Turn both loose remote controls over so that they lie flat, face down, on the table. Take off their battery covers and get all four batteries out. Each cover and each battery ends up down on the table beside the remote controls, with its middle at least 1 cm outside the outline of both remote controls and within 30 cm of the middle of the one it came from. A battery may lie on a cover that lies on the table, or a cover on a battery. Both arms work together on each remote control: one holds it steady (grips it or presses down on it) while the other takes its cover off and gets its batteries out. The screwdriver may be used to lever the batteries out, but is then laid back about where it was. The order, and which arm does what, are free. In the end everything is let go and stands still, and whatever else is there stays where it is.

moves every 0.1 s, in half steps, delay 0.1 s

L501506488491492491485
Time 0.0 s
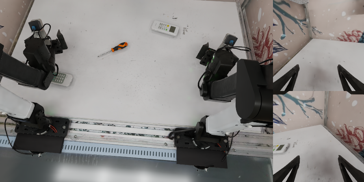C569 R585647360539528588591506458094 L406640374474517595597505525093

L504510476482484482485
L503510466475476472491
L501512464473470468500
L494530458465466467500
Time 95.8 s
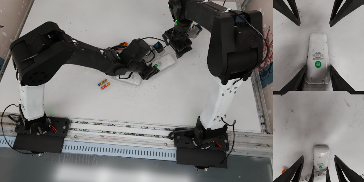C569 R541662363497600501551502414074 L521666349563569535552496415054

R491526473490502497500 L499508514510496501490
R494518476490502497500 L499514512510496501490
R498514478490502497500 L497518512510496503490
R500512478488500497500 L495520511508496503490
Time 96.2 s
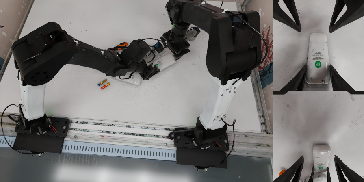C569 R539664362497600501551503414074 L522667349564568536552496415054

R502512476488500497500 L493518509509496505490
R502512476488500497500 L491518509507496505490
R500512480490500497500 L491518507507496505490
R500512482490500497500 L491518507507496505490
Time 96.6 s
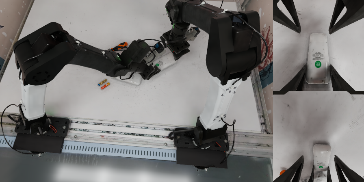C569 R539664362497600501550502414074 L522667350565567537552496415054

R502512484492500499500 L491518507507496505490
R503508490494500499500 L491516507505496508490
R503502494 L488516505503496508490
L488516503501498508490
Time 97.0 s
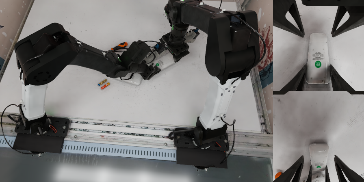C569 R539665360498600497551499414074 L523667350565565539553498415054

L488516503501498506490
L488516501501498506490
L490514501501498506490
L490514499499498506490
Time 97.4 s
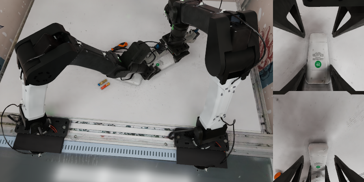C569 R539665360498600497551498414074 L523667350565565539553498415054

L490514499499498506490
L490514499499500506490
L490514499499500506490
L492514497499500506490
L492514497499500506490
L492514497499500506490
L492514497499500506490
R502506504502502500500 L490514499499500506490
R505510506506504497500 L492514497499500506490
R505512506506504497500 L492514497499500506490
R503512506506504497500 L492514499499500506490
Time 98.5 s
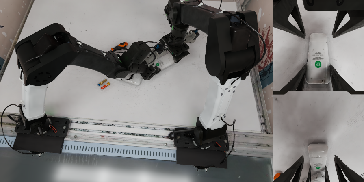C569 R539666359498600497550498414074 L523667350565565540553499415054

R503510510506504499500 L492514499499500506490
R503510510506502497500 L492514497499500506490
R505512508 L492514497499500506490
R503510508 L492514497499500506490
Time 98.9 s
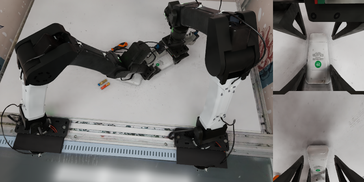C569 R539668359498600498550499413074 L523667350565565540553499415054

R505508508 L492514499499500506490
R505506508 L490514499499500506490
R505504506 L492514497499500506490
R505504506 L492514497499500506490
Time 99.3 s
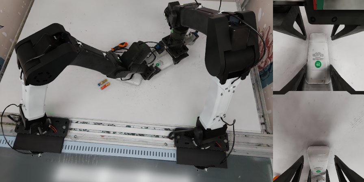C569 R539668360498600498549500413074 L523667350565565540553499415054

R504504504 L492514499499500506490
R502504502 L492514497499500506490
L492514497499500506490
L492514497499500506490
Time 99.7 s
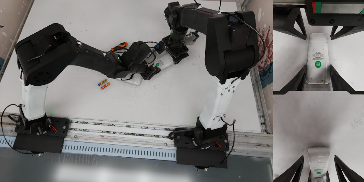C569 R540669360499600499549500413074 L523667350565565540553499415054

L490514499499500506490
L492514497499500506490
L492514497499500506490
L492514497499500506490
R500500500500500502474 L490514499499500506490
R500500500500500502474 L492514499499500506490
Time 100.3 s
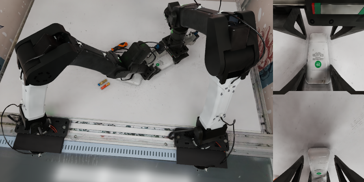C569 R540669360499600499549500413068 L523667350565565540553499415054

R500500500500500502485 L492514499499500506490
R498500498500500502495 L492514497499500506490
R498500498500500500495 L492514497499500506490
R498500498500500500495 L492514497
R504498504500500502505 L490514499499500506490
R513500507 L490514499499500506490
R517500510 L492514497499500506490
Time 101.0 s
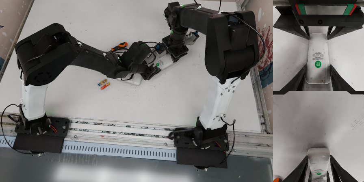C569 R540669360499600499549500413054 L523667350565565540553499415054

R523498514 L490514497499500506490
R536498523 L490514499497500506490
R551498531 L490514499496500504490
R562500538501500494500 L490514497496500504490
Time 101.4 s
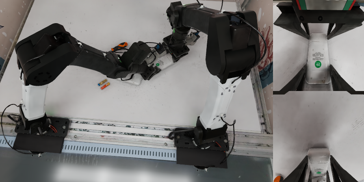C569 R540669361495600498549501413053 L523667350565565540553500415054

R568502542503500492500 L490514497496498504490
R545500530501496492500 L490516497496498504490
R532502523501494492500 L490516497496498504490
R525496526504494496500 L490514497494498505490
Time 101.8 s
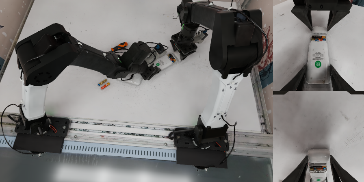C569 R550671364497600497546499411053 L523667350565564540553500415054

R521490526504494498500 L490514497495498507490
R516490525504496498500 L490514497495498507490
R518492522 L490514497495498507490
R518494520 L492512499496498504490
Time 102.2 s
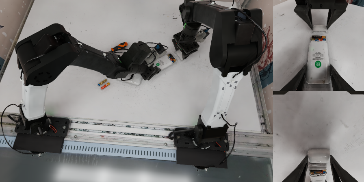C569 R552671366498600498547499412053 L523667350565564540553500415054

R518494522 L492512499
R520496522 L492512499496500504490
R518496520 L492512499496500504490
R514496517 L492512499
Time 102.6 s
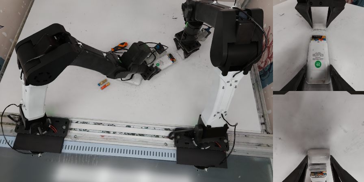C569 R554671367497600498547500412053 L523667350565564540553500415054

R510496515 L492512499496500504490
R507496513 L492512499
R507496513 L492512499
R507496513 L492512499
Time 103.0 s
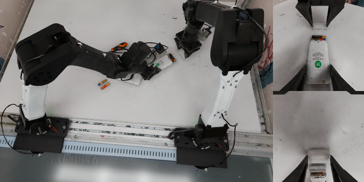C569 R554671368497600498548500412053 L523667350565564540553500415054

R507496513 L492512499
R505496510 L492512499
R503496506 L492512499
L492512499496500504490
